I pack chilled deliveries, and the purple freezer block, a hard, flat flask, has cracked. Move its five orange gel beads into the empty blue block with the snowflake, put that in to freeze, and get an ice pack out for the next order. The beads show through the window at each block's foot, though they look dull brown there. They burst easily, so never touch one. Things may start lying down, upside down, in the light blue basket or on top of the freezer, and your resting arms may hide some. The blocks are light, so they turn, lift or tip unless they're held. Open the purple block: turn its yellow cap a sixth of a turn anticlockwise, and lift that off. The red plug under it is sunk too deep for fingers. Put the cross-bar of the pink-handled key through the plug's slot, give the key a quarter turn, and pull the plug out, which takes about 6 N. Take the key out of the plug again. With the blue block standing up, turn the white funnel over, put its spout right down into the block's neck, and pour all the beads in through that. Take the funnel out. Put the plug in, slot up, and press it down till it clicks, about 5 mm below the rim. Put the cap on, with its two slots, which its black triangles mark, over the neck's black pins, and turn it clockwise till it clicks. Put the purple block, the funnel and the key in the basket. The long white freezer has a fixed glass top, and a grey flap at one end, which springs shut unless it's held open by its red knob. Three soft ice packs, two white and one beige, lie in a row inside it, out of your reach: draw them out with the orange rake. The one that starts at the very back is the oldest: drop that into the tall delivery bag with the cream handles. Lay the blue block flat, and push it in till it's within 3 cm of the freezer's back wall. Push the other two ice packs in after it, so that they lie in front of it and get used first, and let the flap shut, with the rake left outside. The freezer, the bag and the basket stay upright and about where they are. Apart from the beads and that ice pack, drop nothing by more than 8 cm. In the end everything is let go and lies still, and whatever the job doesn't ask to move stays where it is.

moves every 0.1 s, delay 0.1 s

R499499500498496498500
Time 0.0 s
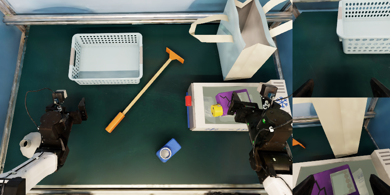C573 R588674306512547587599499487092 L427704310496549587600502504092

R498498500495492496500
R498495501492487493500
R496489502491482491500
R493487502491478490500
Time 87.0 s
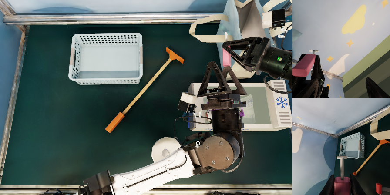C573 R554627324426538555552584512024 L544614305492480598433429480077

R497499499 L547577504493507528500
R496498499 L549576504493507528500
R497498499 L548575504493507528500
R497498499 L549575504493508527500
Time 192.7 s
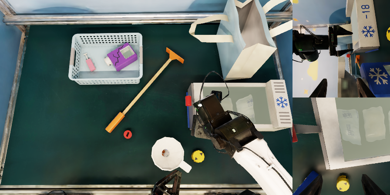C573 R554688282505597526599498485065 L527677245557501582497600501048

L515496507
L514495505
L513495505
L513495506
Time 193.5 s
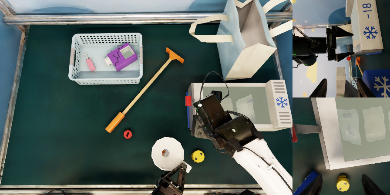C573 R554688282505597526599498485065 L531677249558501582496600501048

L508495500
L507495500
L507495500
L506496500
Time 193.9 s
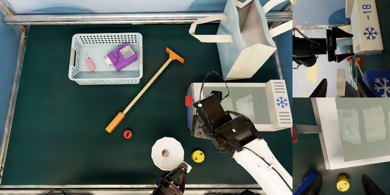C573 R554688282505597526599498485065 L532677249559501581497600501048

L504498500
hold
hold
hold
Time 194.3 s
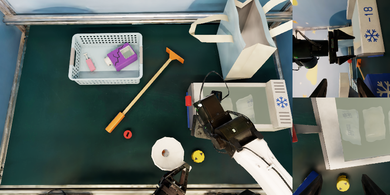C573 R554688282505597526599498485065 L533676249560501580497600501048

hold
hold
L499500500499499498500
L498500500
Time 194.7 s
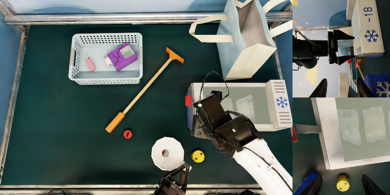C573 R554688282505597526599498485065 L533676249560501580498600501048

L498500500
L498499500
L499500500
L500501500500499500500
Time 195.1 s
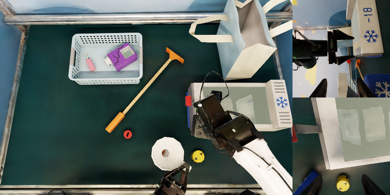C573 R554688282505597526599498485065 L533676249560501580498600500048

L500501500500500500460
L500499500501500500460
L499499500501500500471
L497505500500499502488
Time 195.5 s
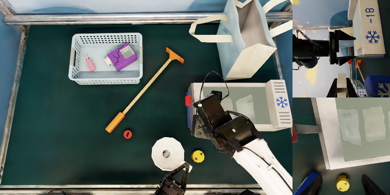C573 R554688282505597526599498485065 L534675249559500580500600500012

L497506499500500503489
L497506499500500503489
L498506499500500503490
L498505499
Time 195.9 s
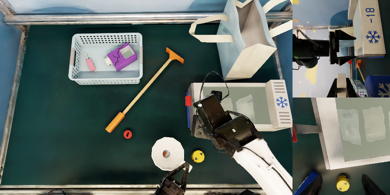C573 R554688282505597526599498485065 L534675249559500581500600500012

L498505499
L497500499
L497493500500500501490
L497487500
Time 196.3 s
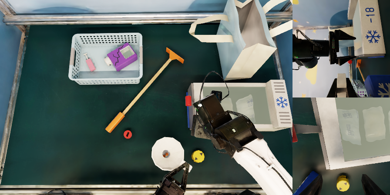C573 R554688282505597526599498485065 L534675249559500581499600501012

L497481500
L498473499
L498465499500500497490
L500464499500500495490
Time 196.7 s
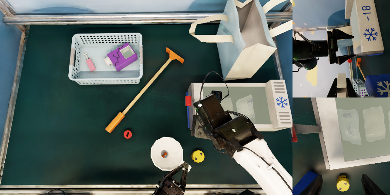C573 R554688282505597526599498485065 L533675249559504581493600500012

L503464500500500495490
L505469500500500494490
L504473500500500494490
L503474499500500493490
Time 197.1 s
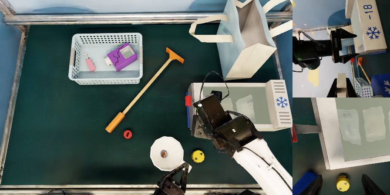C573 R554688282505597526599498485065 L532672249559505581491600500012

L503474499500500492490
L503472499500500491490
L503471500500500490490
L502474500500500491490
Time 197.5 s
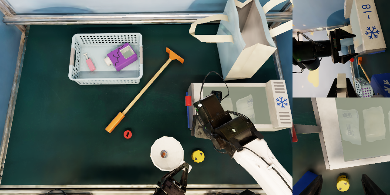C573 R554688282505597526599498485065 L533671249559506581490600500012

L501483500500500493490
L501492500500500496490
L501498500
hold
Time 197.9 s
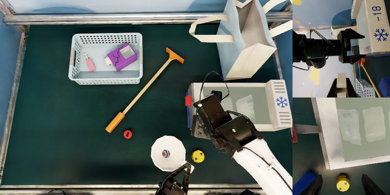C573 R554688282505597526599498485065 L533665249559502581497600500012

hold
hold
hold
L501502500
